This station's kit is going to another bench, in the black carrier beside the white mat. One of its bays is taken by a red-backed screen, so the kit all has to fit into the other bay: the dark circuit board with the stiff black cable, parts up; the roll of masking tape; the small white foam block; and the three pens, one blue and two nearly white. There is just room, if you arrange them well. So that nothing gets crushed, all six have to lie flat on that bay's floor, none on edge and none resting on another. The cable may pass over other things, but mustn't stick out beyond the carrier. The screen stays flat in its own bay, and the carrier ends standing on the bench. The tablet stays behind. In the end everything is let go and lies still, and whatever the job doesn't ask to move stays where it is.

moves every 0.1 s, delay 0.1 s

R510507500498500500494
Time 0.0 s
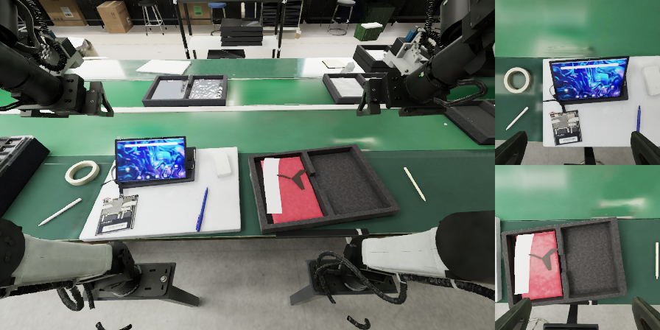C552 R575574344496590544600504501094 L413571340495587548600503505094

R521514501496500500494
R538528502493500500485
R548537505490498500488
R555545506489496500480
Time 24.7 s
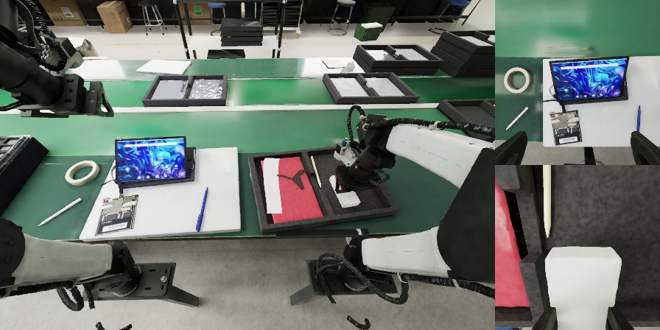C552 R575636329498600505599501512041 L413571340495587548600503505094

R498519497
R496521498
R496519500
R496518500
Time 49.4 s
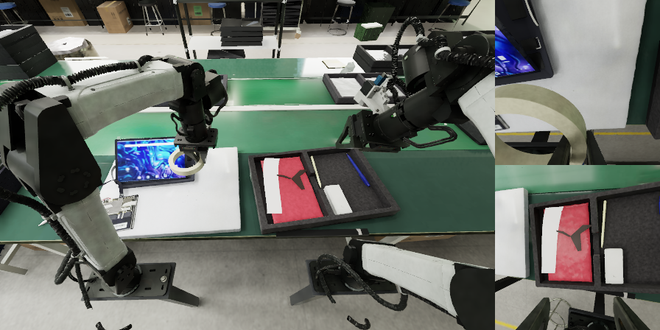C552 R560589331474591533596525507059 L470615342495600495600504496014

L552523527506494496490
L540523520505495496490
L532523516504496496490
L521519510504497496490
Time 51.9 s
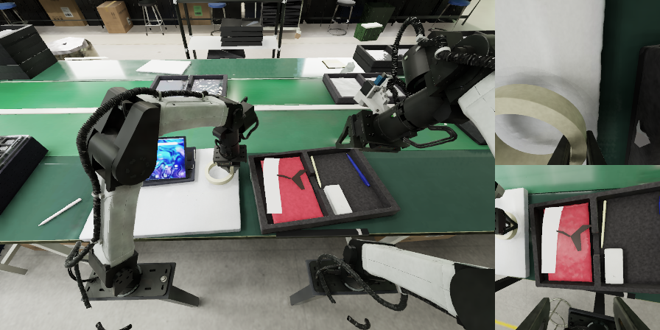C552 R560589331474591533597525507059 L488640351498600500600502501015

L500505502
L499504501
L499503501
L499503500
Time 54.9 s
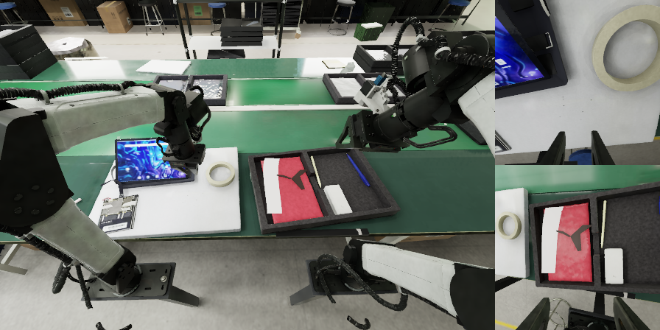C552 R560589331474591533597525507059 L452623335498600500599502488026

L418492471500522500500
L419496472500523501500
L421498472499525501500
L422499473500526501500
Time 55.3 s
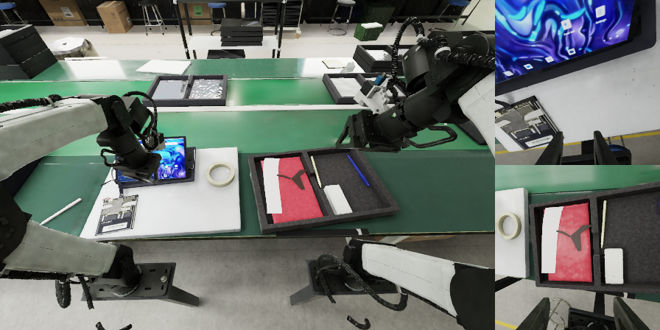C552 R560589331474591533597525507059 L427623329498600501598502479028

L421500476500526501500
L421500479501527501500
L421501484502528501500
L419502492502528501500
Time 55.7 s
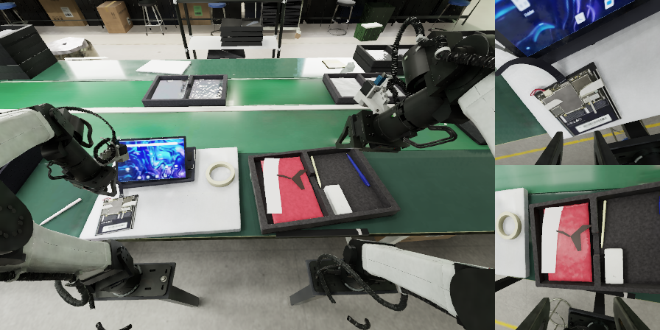C552 R560589331474591533597525507059 L397626318500600498594500465028

L416499500503528502500
L418496506505526503500
L423496506504524504500
L434497505503521504500
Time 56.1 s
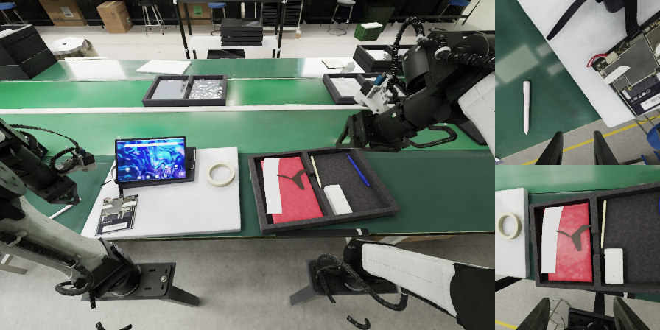C552 R560589331474591533597525507059 L371629317500600499586499449028

L442498504503519503500
L456505502502515503500
L466511502502512502500
L480513502501509502500
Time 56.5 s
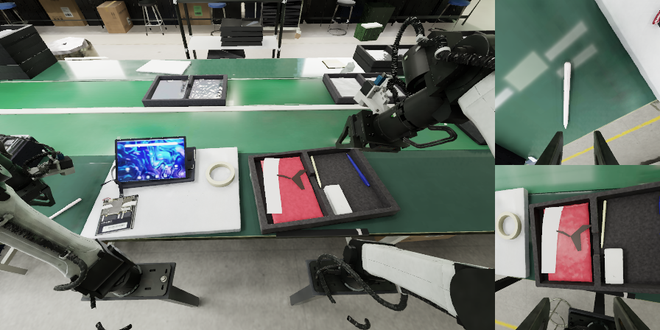C552 R560589331474591533597525507059 L357632317499600500579500439028

L486511503501506502500
L489502504502504503500
L492498502502502503500
L495497500
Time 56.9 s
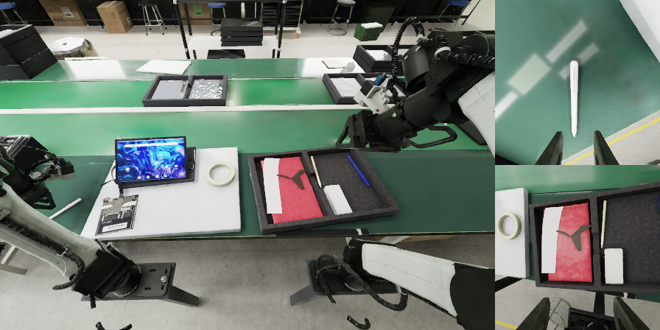C552 R560589331474591533597525507059 L353636318499600500576501435028

L496497499
L498497498
L498497498
L499497498
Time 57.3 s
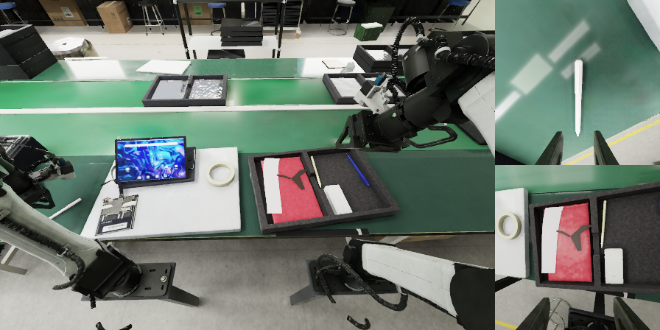C552 R560589331474591533597525507059 L353636318498600501576502435028

L499497499
L500497499
L500497500
L500497500
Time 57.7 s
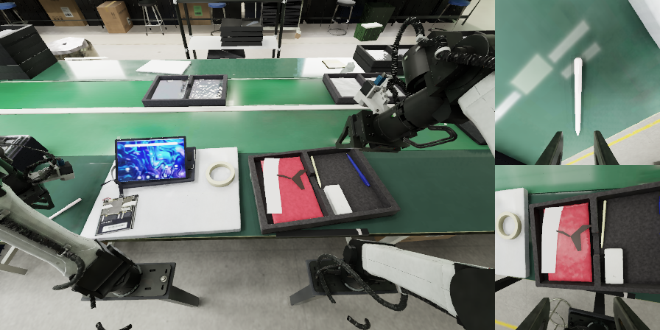C552 R560589331474591533597525507059 L353636318498600501575502434028

L500497500
L500497500
L500497500
L500497500
L500497500
L500497500
L499505499
L498512499
L498520499
L499528500
L499531501
L498533501
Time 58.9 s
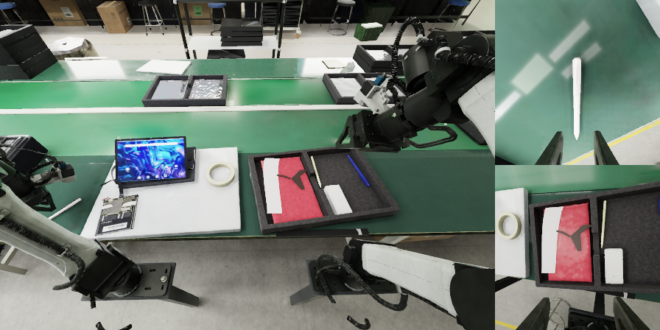C552 R560589331474591533597525507059 L353640317497600502576503435028

L498531502
L499528501
L499522501
L499518501
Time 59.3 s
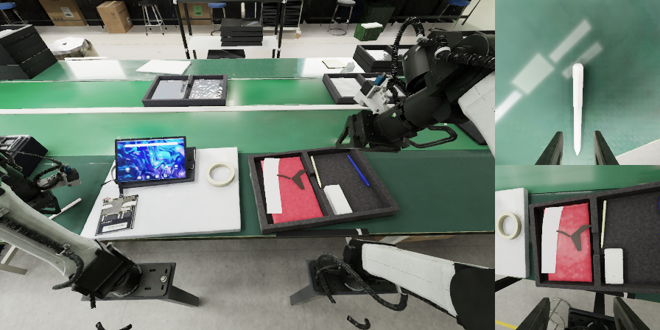C552 R560589331474591533597525507059 L352644318496600502576504435028

L500516500
L502515499
L502515499
L502515499
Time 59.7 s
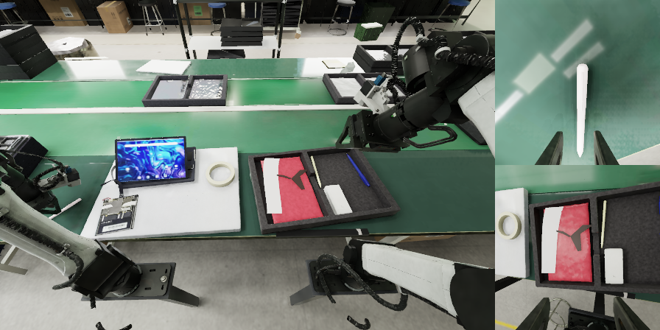C552 R560589331474591533597525507059 L351645318496600502576505435028

L502513499
L502508499
L500502500
hold
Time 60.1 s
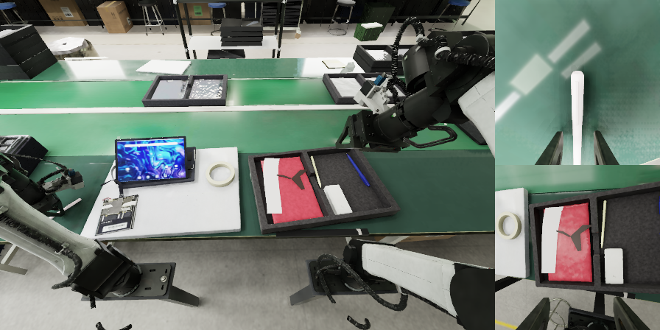C552 R560589331474591533597525507059 L352648318498600501575503434028

hold
hold
L500500500500500500472
L500500500500500500472
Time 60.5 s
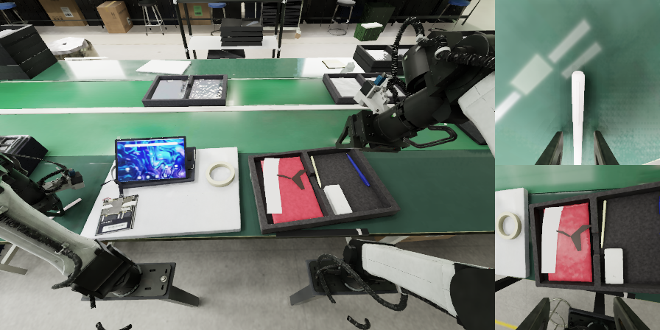C552 R560589331474591533597525507059 L352648318497600501575503434020

L500500500500500500490
L500500500500500500494
L500500500500500500494
L500500500500500500494
L501486500
L502473500
L518455500500498500494
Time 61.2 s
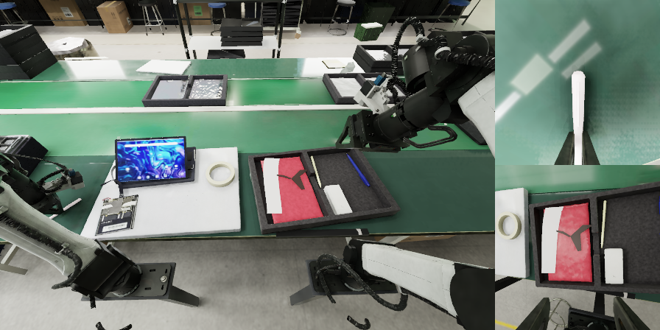C552 R560589331474591533597525507059 L352648318498600501575503434007

L534437500500497500494
L557431500500494500494
L577436500500491499494
L592453495498489496494
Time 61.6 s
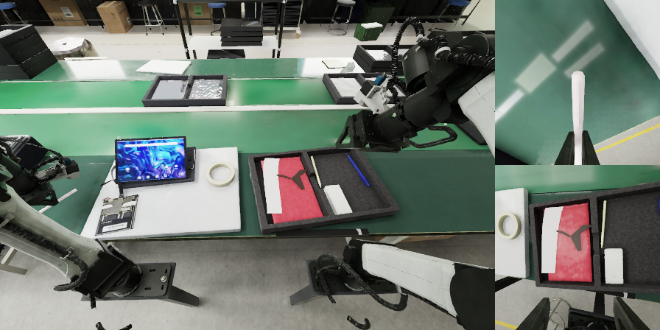C552 R560589331474591533597525507060 L362630320493600505576508436007

L597466490496486494494
L596476490496484495494
L595481490497483496494
L594490489497481497494
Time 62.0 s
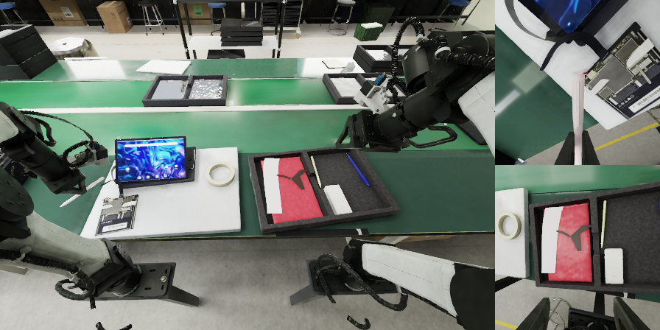C552 R560589331474591533597525507060 L389623322496600504579506439007

L591496488498480497494
L588502488497479498494
L586504489498478498494
L584503491499476499494
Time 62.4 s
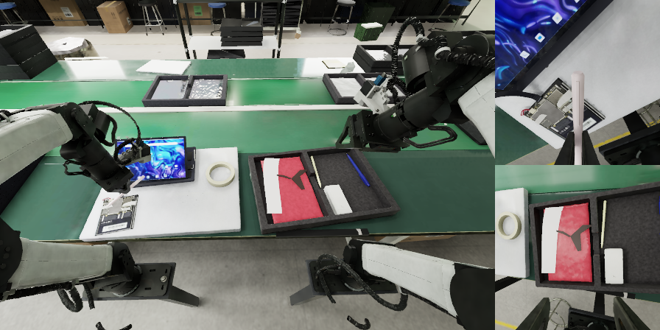C552 R560589331474591533597525507060 L420623322498600502582503444007

L582502493500475499494
L581500496501475499494
L581501501501475499494
L580497508503476498494
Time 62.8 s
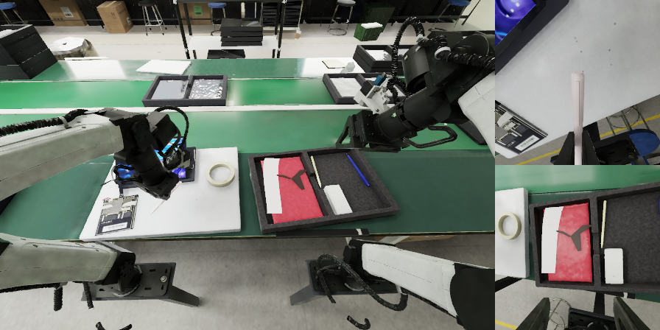C552 R560589331474591533597525507060 L451626317496600496588502453007

L578493513506477497494
L570492511506479496494
L563493509505481496494
L549502507504485496494
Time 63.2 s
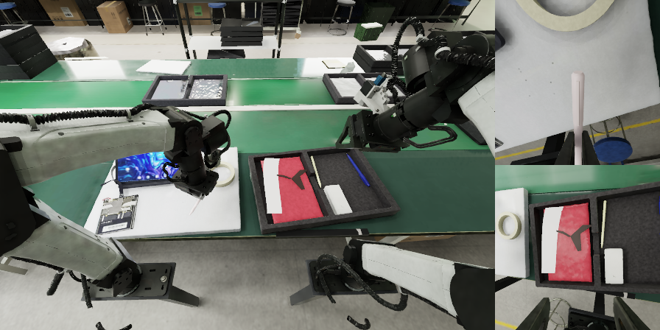C552 R560589331474591533597525507060 L473626320496600498594503465007

L538510506503488497494
L524513505503491497494
L518511506503493496494
L513504505504495496494
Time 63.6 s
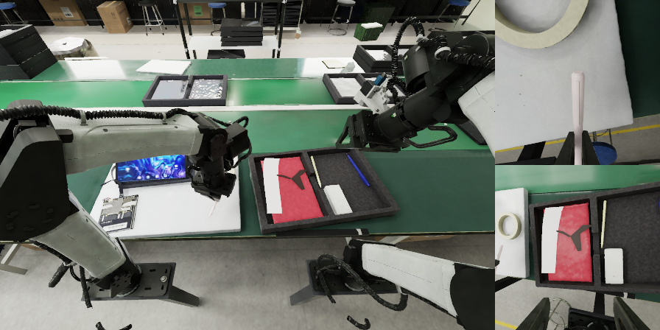C552 R560589331474591533597525507060 L480631320496600498596504472007

L509502503503497497494
L507501500502498498494
L506501499
L505501498
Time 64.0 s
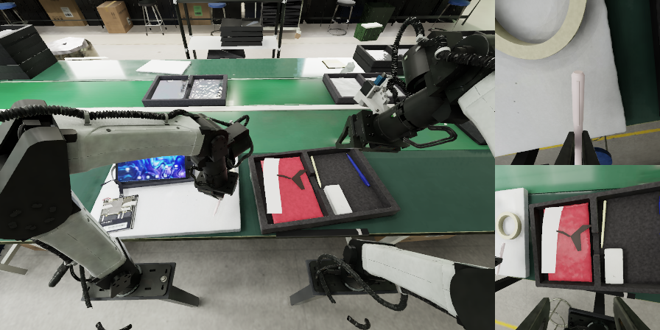C552 R560589331474591533597525507060 L482631322498600500597502475007

L504501498
L503500498
L502499500
hold
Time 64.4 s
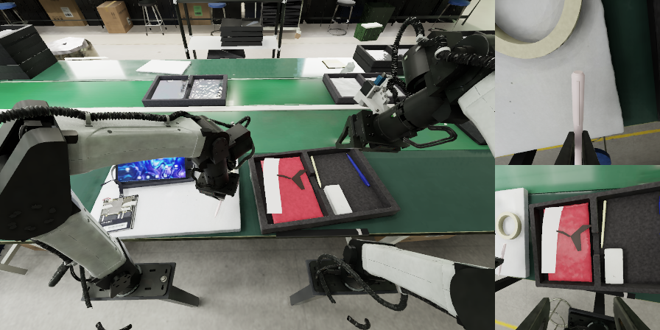C552 R560589331474591533597525507060 L482632321499600501597501476007

hold
hold
L501505499
L501512499
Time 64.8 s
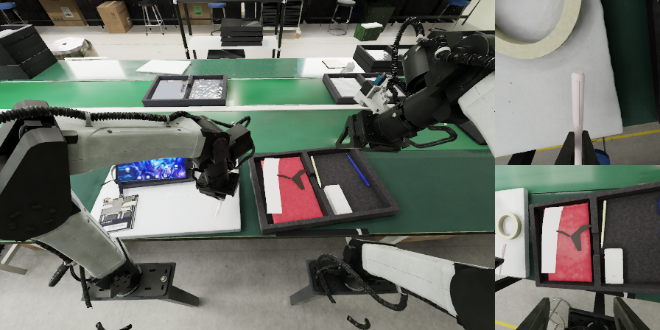C552 R560589331474591533597525507060 L483632321499600501597501476007

L501518499
L501522501
L502521502
L502520502
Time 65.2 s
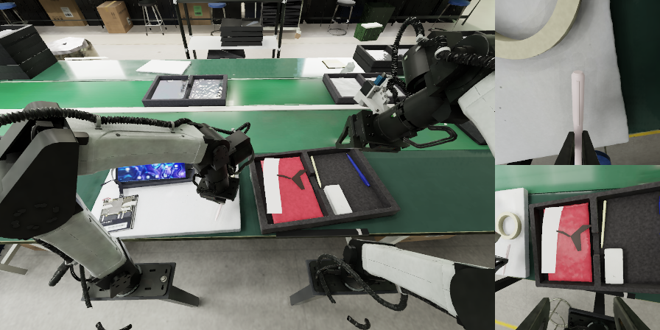C552 R560589331474591533597525507060 L482637320498600500597502476007

L503515503
L503512503
L503508503
L502505502
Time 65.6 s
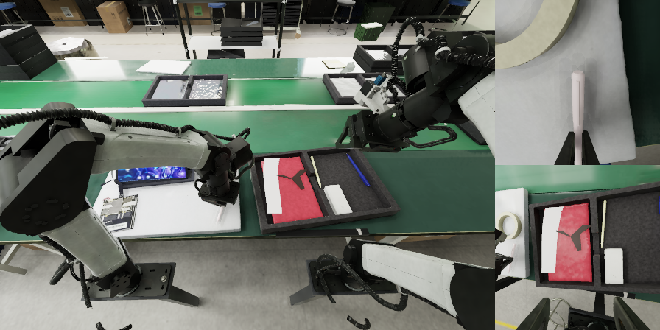C552 R560589331474591533597525507060 L483642321499600501597501476007

L501503501
L500502500
L499502499
L499502499
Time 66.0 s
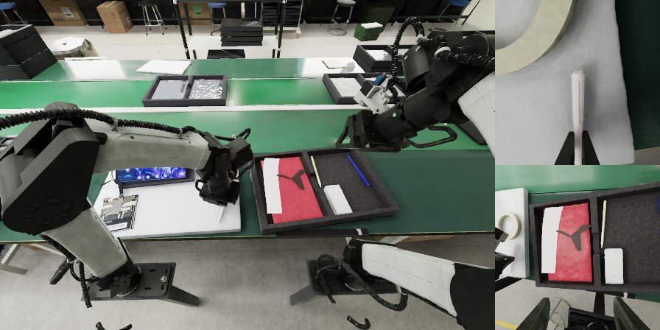C552 R560589331474591533597525507060 L483642321499600501597501476007

hold
hold
hold
hold
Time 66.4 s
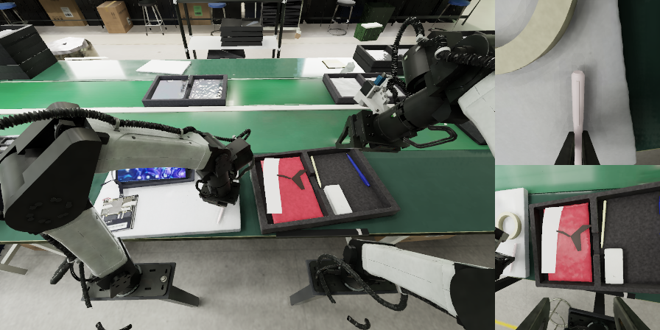C552 R560589331474591533597525507060 L483643321499600501597501476007

hold
L500500500500500500514
L500500500500500500508
L500500500500500500505
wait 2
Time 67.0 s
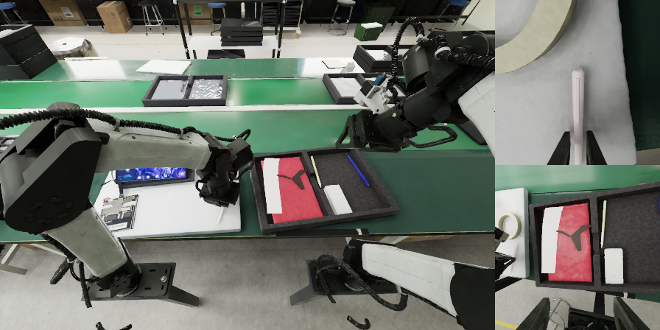C552 R560589331474591533597525507060 L483643321499600501597501476015

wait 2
L500487500
L500475500
L486458501501499500500
L473441502503497500500
L447445503506493501507
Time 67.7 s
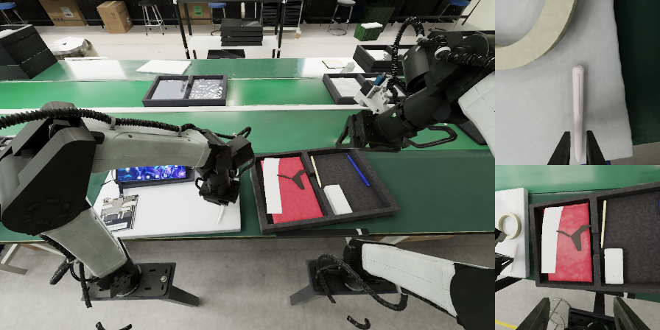C552 R560589331474591533597525507060 L482639321499600501597501476015

L426455505509490502507
L410473504509489504509
L403484500508490507505
L406488502509492506508
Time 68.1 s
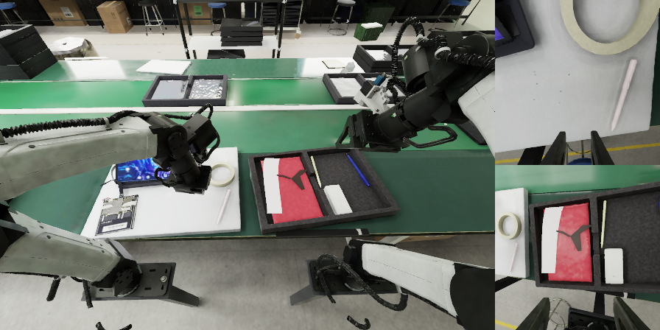C552 R560589331474591533597525507060 L462626323502599510600499491024

L410487503511494505506
L413488503511496505507
L416489505512497505500
L425492506511499504500
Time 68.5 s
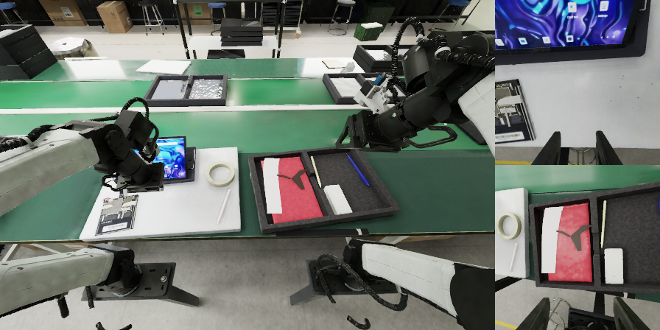C552 R560589331474591533597525507060 L428624324495598520599503511034

L433493507511501502500
L445494511512503501500
L452495513513504501500
L466505514511506501500
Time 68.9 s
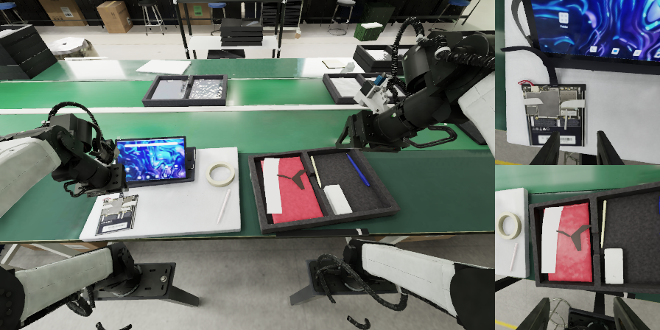C552 R560589331474591533597525507060 L406624323492596525598503521034

L475513513509506501500
L487514512508506501500
L491511512508505501500
L494502513508504502500
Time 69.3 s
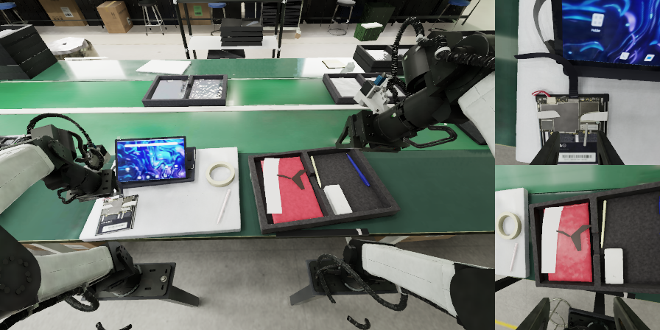C552 R560589331474591533597525507060 L402630323494596528598501518034

L494497512507503502500
L495494510507502502500
L495494508506502502500
L496495507505501501500
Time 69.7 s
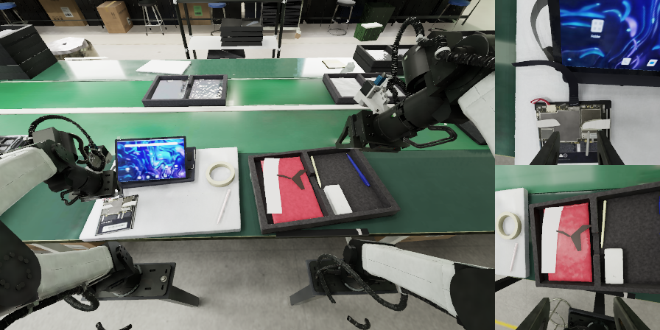C552 R560589331474591533597525507060 L401631325493595530599501517034

L496494506504501501500
L497495505504501501500
L498495504503501501500
L498496503
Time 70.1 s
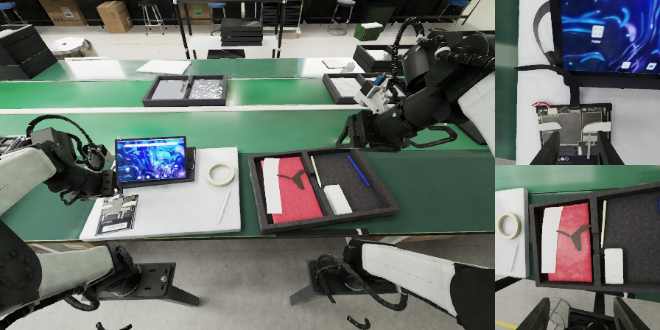C552 R560589331474591533597525507060 L400630326493594532599501516034

L499496502
L499496501
L499497501
L499497501
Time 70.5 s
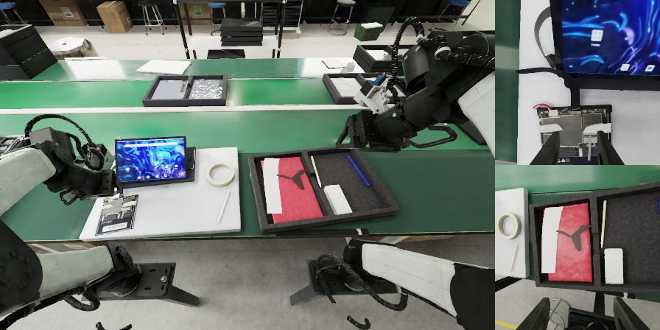C552 R560589331474591533597525507060 L400630326493594533599502515034

L499498501
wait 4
L498502506
L496506512
L495512514
L495519514
